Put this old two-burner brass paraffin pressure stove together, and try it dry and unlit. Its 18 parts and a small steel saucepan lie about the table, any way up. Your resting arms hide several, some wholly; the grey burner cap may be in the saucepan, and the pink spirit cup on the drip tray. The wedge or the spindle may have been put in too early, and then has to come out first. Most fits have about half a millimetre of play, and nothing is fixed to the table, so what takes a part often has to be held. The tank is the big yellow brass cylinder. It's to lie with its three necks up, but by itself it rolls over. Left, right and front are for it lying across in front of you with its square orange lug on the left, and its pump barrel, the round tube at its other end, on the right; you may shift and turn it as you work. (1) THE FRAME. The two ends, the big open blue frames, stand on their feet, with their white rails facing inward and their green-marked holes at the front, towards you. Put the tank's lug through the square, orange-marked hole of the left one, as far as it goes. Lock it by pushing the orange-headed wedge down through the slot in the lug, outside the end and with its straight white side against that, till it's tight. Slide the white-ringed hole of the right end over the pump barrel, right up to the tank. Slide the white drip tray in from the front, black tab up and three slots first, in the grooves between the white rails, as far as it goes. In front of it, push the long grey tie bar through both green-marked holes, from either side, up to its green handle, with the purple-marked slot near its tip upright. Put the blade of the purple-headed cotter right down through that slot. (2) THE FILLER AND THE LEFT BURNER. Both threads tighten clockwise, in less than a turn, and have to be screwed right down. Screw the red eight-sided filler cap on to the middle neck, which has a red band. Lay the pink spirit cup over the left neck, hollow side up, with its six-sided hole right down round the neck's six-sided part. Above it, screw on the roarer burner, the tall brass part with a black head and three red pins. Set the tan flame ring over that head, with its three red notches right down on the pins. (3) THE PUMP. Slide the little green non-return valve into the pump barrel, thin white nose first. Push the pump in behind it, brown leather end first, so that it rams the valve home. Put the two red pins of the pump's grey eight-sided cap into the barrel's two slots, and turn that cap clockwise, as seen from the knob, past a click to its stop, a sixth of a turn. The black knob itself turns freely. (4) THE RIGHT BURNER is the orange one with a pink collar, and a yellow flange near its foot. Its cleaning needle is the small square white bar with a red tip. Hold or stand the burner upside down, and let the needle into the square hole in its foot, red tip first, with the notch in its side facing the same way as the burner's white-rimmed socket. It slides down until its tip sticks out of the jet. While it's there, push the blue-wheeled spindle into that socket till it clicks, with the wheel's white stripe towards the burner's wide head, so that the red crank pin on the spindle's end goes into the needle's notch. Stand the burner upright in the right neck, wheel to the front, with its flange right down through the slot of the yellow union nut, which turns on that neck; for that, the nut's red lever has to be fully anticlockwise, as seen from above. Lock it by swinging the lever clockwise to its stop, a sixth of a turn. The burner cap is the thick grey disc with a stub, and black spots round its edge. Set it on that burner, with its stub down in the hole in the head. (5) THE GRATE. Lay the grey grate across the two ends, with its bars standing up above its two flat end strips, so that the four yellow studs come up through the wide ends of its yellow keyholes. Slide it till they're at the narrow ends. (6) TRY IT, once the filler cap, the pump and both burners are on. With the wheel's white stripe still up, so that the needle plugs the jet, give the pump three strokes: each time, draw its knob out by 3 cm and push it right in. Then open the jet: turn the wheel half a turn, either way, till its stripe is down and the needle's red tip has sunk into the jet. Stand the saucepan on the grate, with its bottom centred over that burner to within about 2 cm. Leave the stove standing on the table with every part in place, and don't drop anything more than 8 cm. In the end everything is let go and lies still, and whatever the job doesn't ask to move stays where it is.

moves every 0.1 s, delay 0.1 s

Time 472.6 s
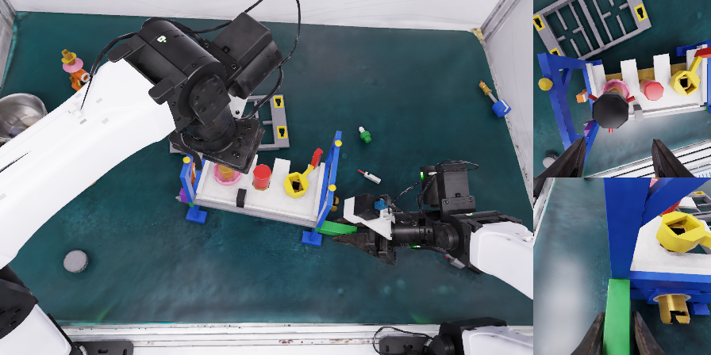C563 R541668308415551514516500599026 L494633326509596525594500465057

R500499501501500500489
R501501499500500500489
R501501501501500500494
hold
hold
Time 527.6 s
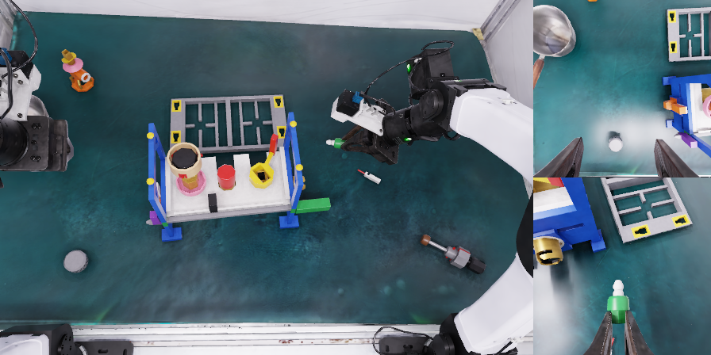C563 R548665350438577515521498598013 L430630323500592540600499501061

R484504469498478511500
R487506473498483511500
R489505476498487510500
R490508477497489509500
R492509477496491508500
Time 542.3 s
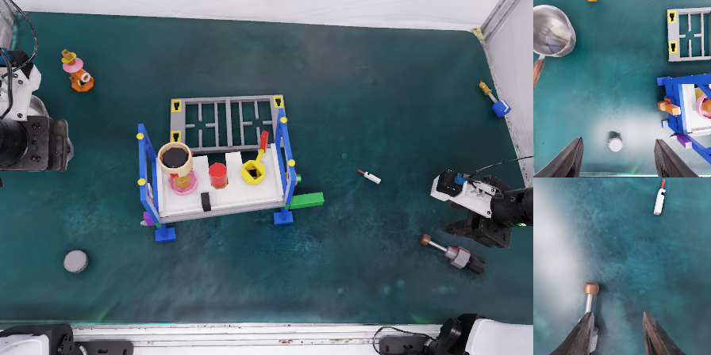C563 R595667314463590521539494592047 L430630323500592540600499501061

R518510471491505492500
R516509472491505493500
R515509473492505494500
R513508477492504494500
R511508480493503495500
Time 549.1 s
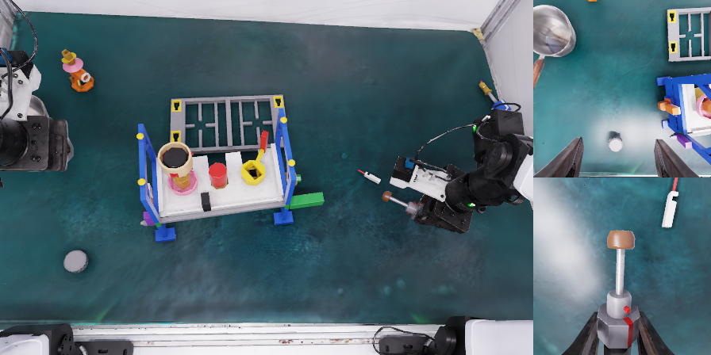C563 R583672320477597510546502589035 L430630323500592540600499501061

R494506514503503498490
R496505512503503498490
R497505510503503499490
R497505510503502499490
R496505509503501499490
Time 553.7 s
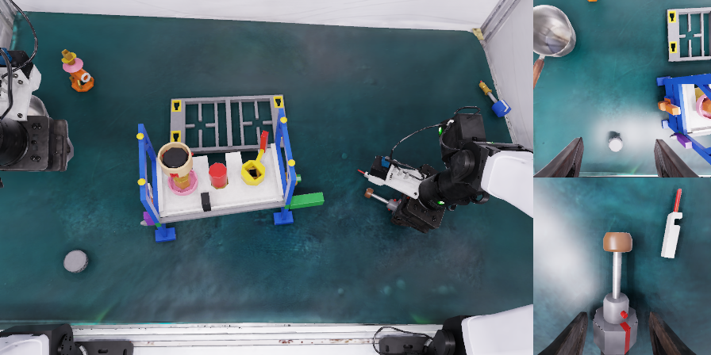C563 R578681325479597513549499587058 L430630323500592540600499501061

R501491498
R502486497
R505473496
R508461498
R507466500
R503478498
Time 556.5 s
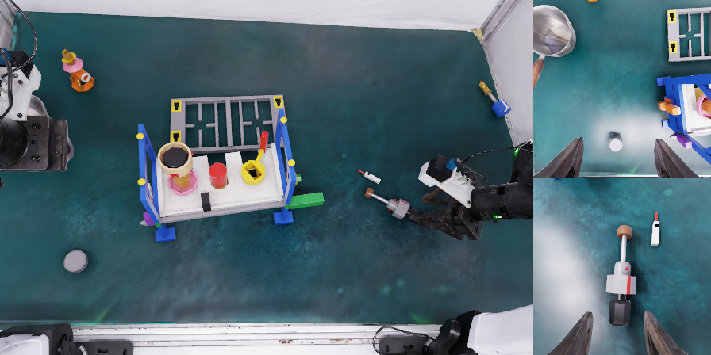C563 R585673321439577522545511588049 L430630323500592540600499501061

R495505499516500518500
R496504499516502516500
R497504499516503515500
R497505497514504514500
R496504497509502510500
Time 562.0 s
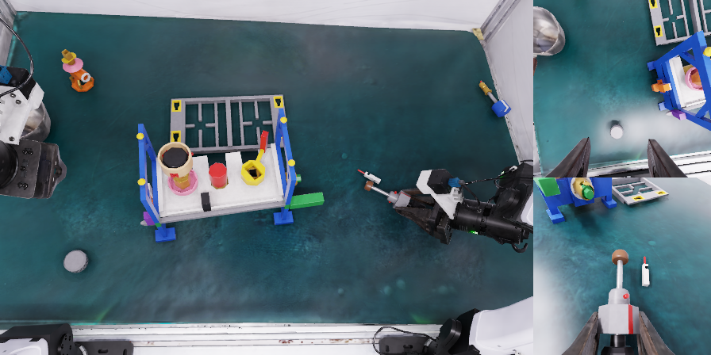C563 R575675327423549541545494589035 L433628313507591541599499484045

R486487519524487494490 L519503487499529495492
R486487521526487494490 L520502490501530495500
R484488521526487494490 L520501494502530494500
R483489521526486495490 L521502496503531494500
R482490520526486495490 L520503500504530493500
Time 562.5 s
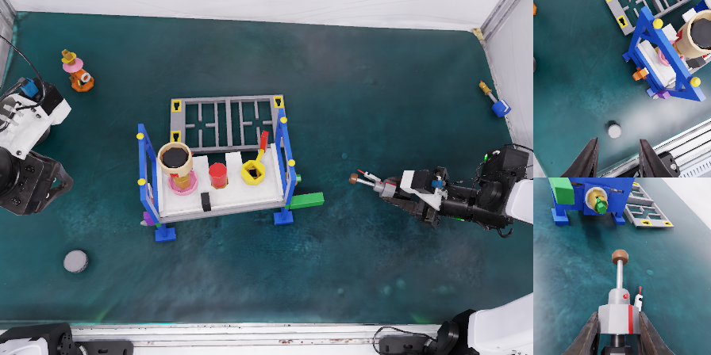C563 R568671332419545539528471591035 L438628311523590536588496454034

R482492519527487496490 L520502502505530492500
R480493517527487496490 L519503505506530491500
R479494516527487496490 L519504506507530491500
R478496513526486497490 L518505509509529490500
R477498512526486497490 L518505511511529489500
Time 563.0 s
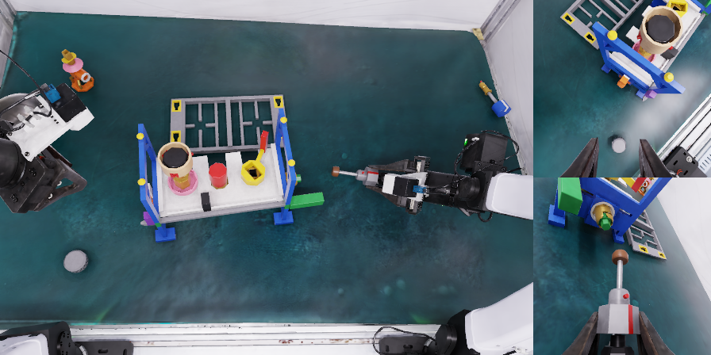C563 R559669337415538535510445583035 L443630313540587530568494427034

R477500510527486498490 L516509514512528488500
R476500510528487498490 L516511517513527487500
R476503507528487499490 L514517519514526486500
R475506504528487499490 L514521521516526485500
R483505502521491499490 L512529519515522485500
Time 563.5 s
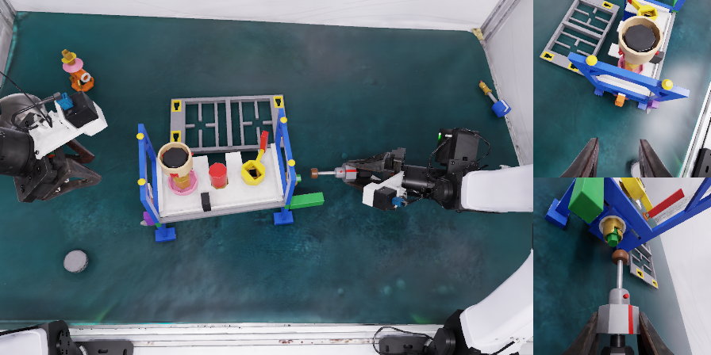C563 R549671339409531529496425566035 L446636320557578524542497409034

R492501502516495499490 L511533517514519485500
R499497503511498500490 L510533514512516486500
R501498501508499500490 L509534510510512487500
R501500500505500500490 L508535505508509488500
R501502499504500500490 L508535501506507489500
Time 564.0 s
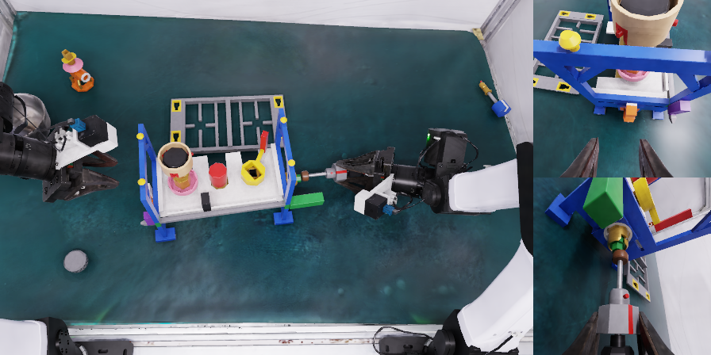C563 R546671340407527527492417555035 L448653325571568518523502403034

R501502499 L507525501504505490500
R501502500 L506520500503503491500
L506516497502502492500
L506516494500501492500
L506514493498501493500
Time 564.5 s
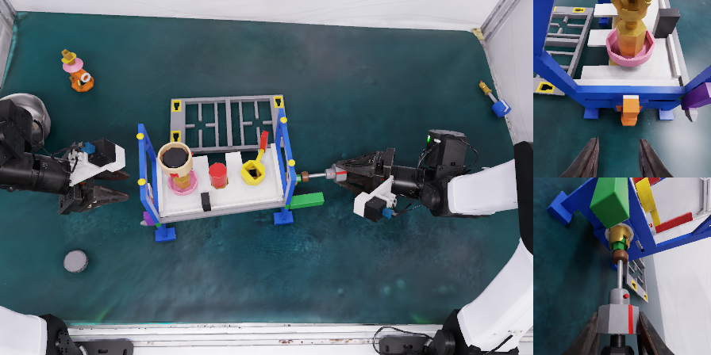C563 R546671340407526527492415552035 L449664325575564515517503402034

L506511494498500493500
L506508494498500493500
L506507494498500493500
L506507494498500493500
L506507493498500493500
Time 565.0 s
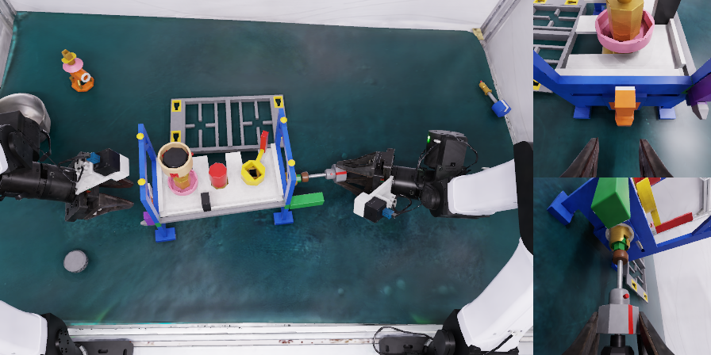C563 R546671339407526527492415552035 L450670324576563514516502401034

L506506492497500493500
L505503493497499494500
L505501495498499494500
L505499495498499494500
L504498495498499494500
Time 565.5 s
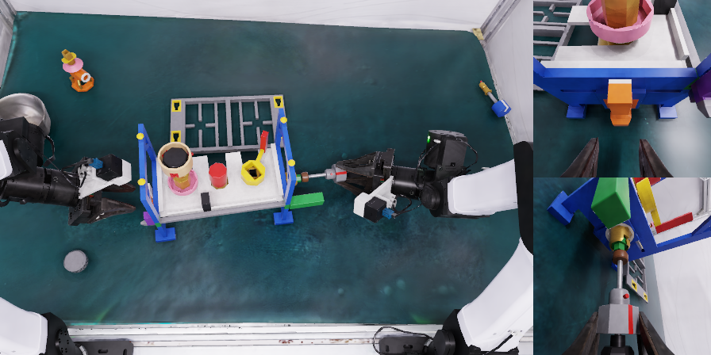C563 R546671339407526527492415552035 L450672323576563514516502401034

L505497495497499494500
L505497494497499494500
L504498494497499494500
L503499495497500496500
L502499496497500497500
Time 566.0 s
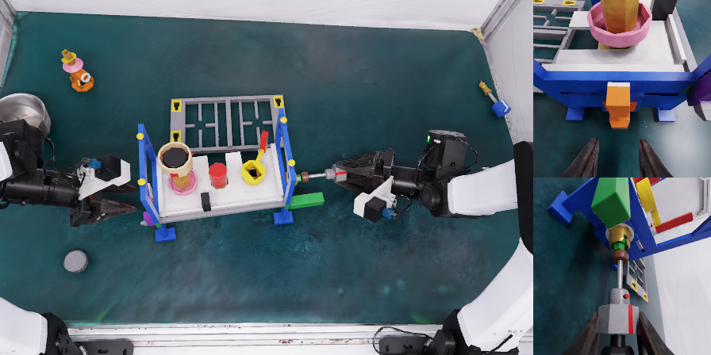C563 R546671339407526527492415552035 L451672322579560514517501401034

L502499497
hold
hold
hold
hold
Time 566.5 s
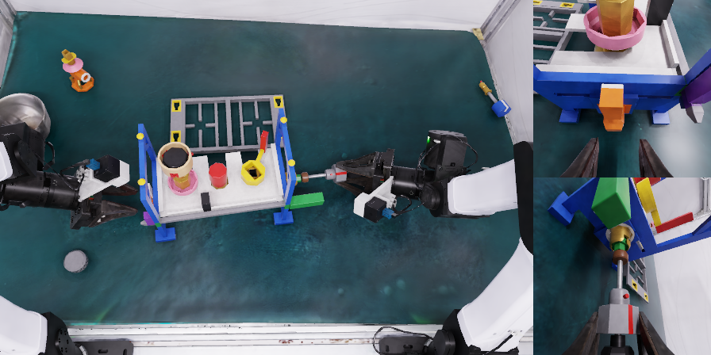C563 R546671339407526527492415553035 L452672321580559513517498401034

hold
L504503505502500501500
L508505507
L511507509503500501500
L509507507
L508507506
L507507505
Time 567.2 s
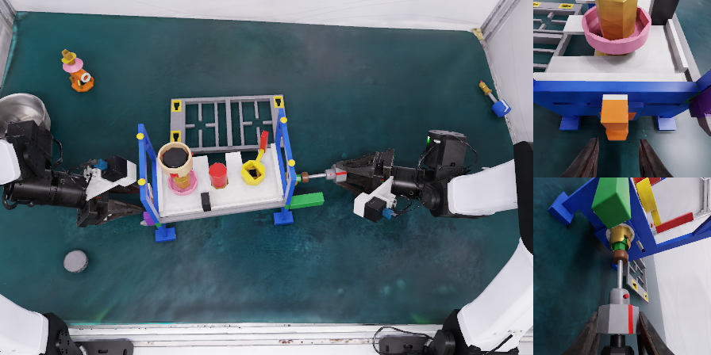C563 R546671339407526527492415553035 L454673323580559513516501401034

L508507504
L509508504
L507506504
L506505503
L505505504
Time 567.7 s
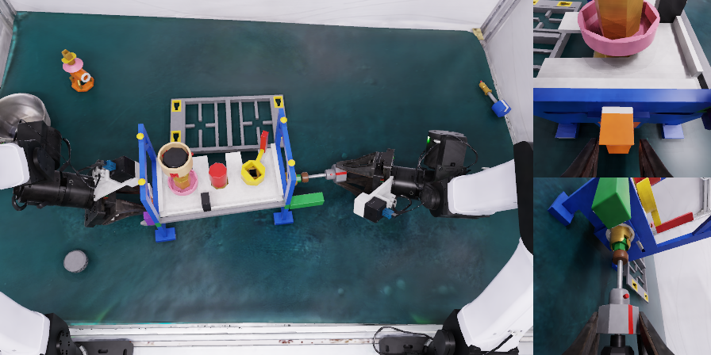C563 R546671339407526527492415553035 L456675323579559514516501401034

L505504503
L504503502
L503502502
L502502502
L502502501
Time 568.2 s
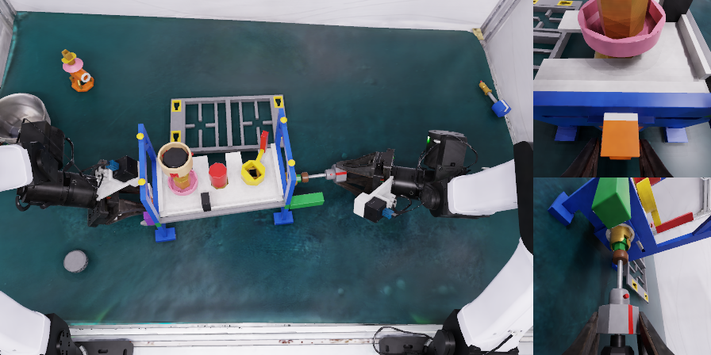C563 R546671339407526527492415553035 L457676324579559514517501401034

L502502501500499499493
L502502501500499499493
hold
hold
hold
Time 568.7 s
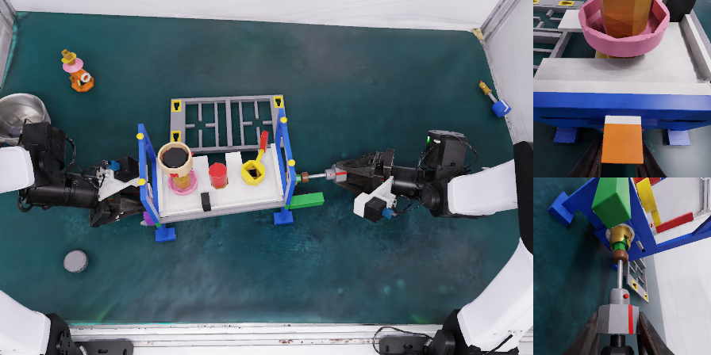C563 R546671339407526527492415553035 L457676324580559515518501402027

hold
L500500500500500500490
L500500500500500500490
L499499501501500501494
L499499502
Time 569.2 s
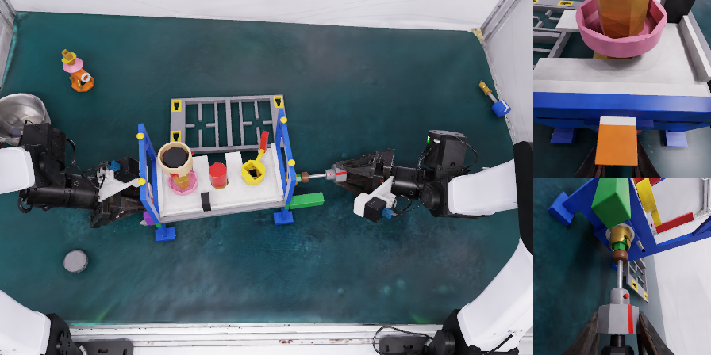C563 R546671339407526527492415553035 L458676324580558514518500402021

L499499502
L499499502
L499499502501500501479
L499499502
L499499502
hold
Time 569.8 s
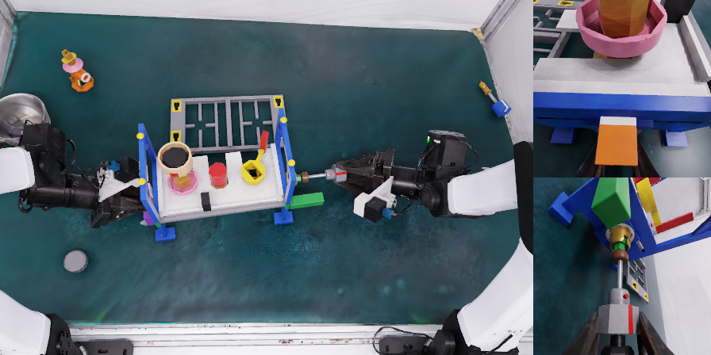C563 R546671339407526527492415553035 L458676324580558514518500402021

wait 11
R497500500499500499490
R493500500
R492500501499499498490
R491500501
R492500502
R494499503
R494498503
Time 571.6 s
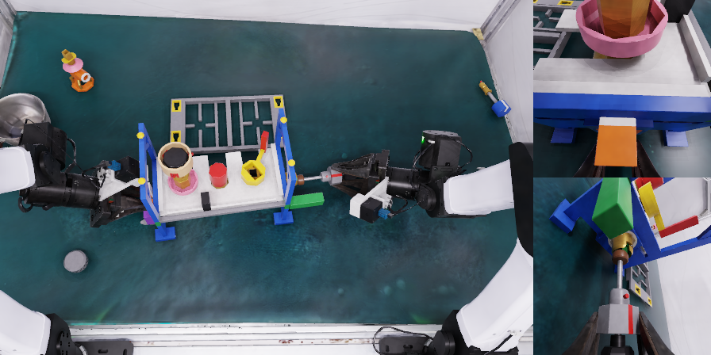C563 R543672338407527525490417555035 L458676324580559514518500402021

R494498503503501499490
R493498502503501499490
R492498501
R494499501
R495499501
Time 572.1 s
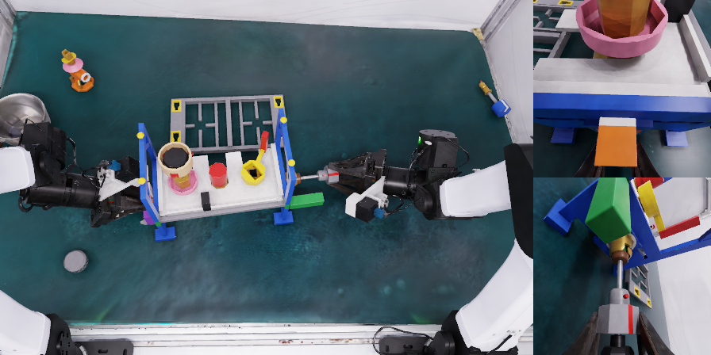C563 R542672339407527526491417554035 L458676324580559514518500402021

R497499501
R498499501
R498499501
R498499501
R498499501
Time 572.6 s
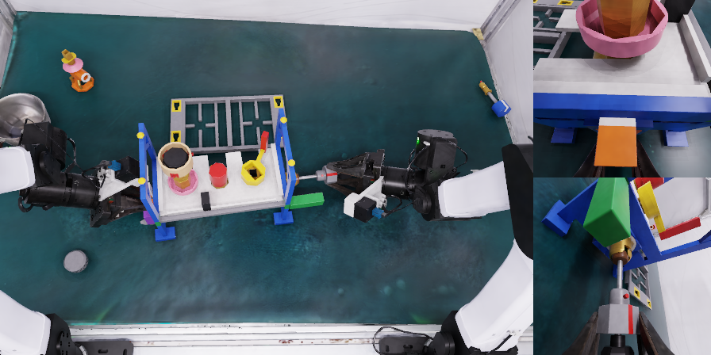C563 R541672339407527526491417554035 L458676324579559514517501402021

hold
hold
hold
hold
R495499500
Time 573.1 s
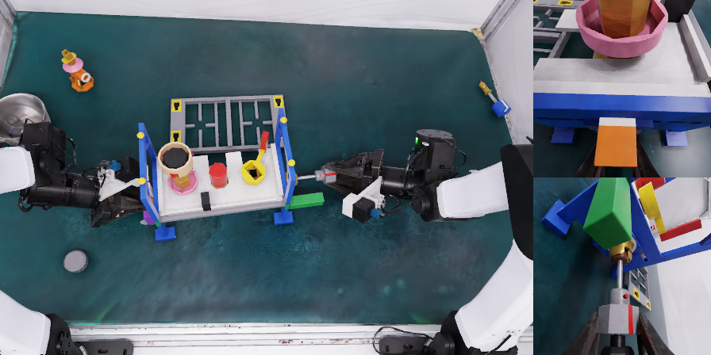C563 R540672339407528526490416553035 L458676324579559514517501402021

R490499499
R486499498
R486499498
R490500499
R492500499
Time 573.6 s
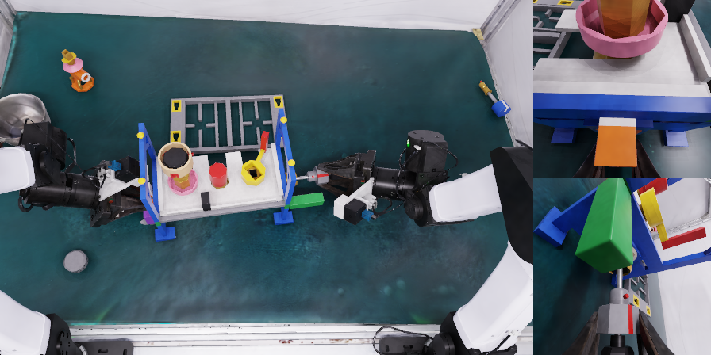C563 R536672338408528526489416553035 L458676324579559514517501402021

R492500499
R493500499
R492500499
R492500499
R493500500
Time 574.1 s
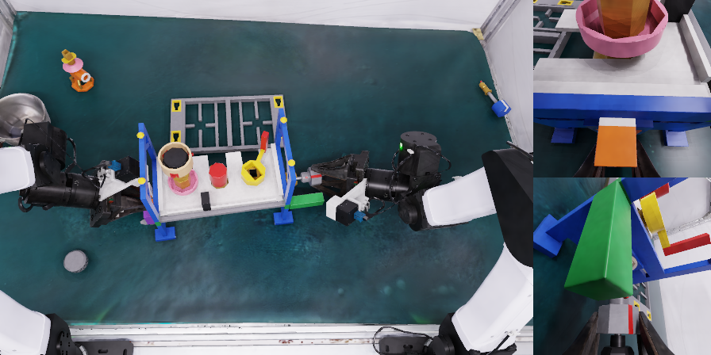C563 R533671337408528527490416553035 L458676324579559514517501402021

R496500500
hold
hold
hold
R498500500
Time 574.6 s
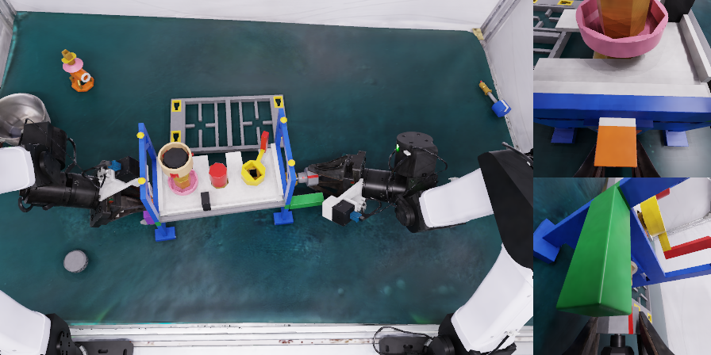C563 R532671337408529527490416554035 L458676324579559514517501402021

R496500500
R495500500
R495500499
R495500499
R495500499
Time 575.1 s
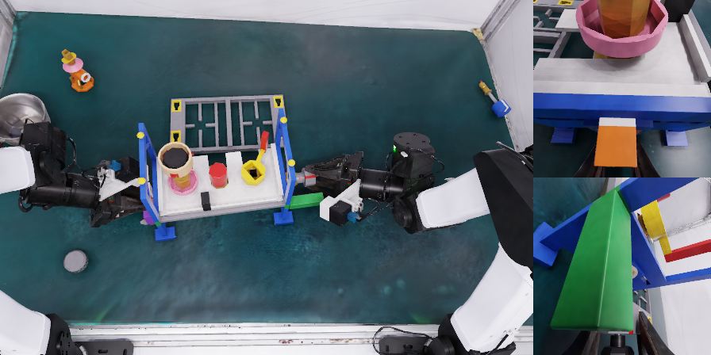C563 R531671337408528527490416553035 L458676324579559514517501402021

R495500500
R494500499
R493500499
R493500499501499500490
R494500499
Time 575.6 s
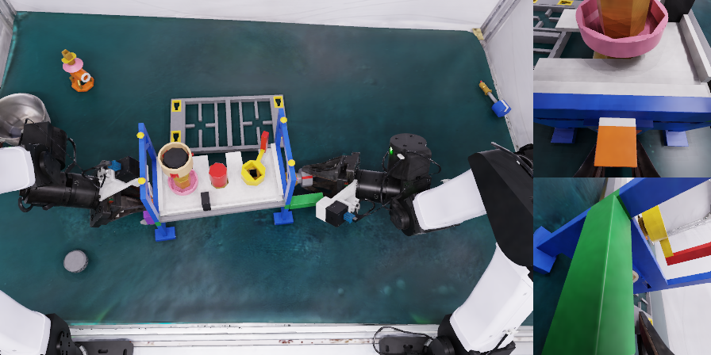C563 R529672337408528527490416554035 L458676324579559514517501402021

R494500499
R494500499
R494500499
R495499499
R495500499
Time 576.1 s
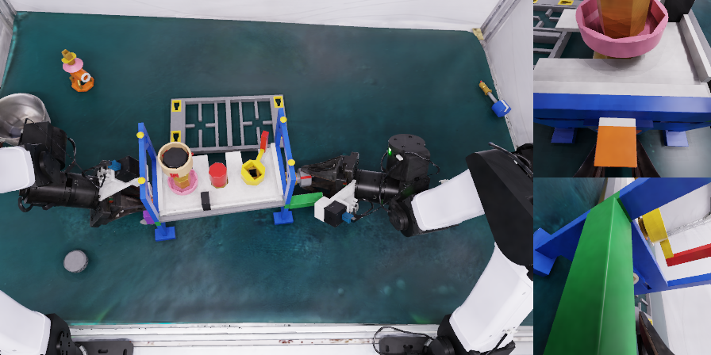C563 R529672337408528527491416554035 L457676324579559515518501402021

R495500499
R495500499
R495500499
R496500498
R496500498
R496500498
R496500498
R496499498
R496500498
R496500498
R494499496501498501490 L502500499
R493498495501497501490 L503500499500501498490
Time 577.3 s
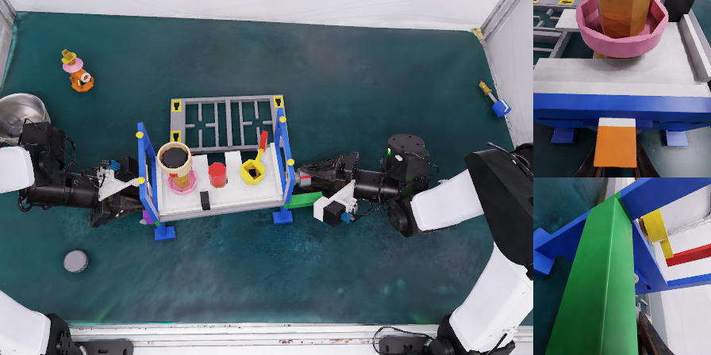C563 R528672337408528528491416553035 L457676324579559515518501402021

R492498493502496502490 L504499499
R490498492502495502490 L505499498
R488497491503495502490 L506499499500501497490
R486497490503495502490 L507499498500501497490
R487497490502495502490 L507499498499501497490
